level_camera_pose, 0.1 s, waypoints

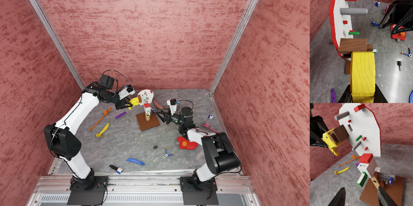R 34 681 490, -84 12 53, 53 40 75, 43. L -148 624 510, 68 70 24, 34 0 -94, 28. Camera 889, 0 77 64, 100 0 0
R508670372416512553553540575043 L463656378568570524534500406028

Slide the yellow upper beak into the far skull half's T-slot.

R508670372416511552552540575042 L462656381567570525534501406000
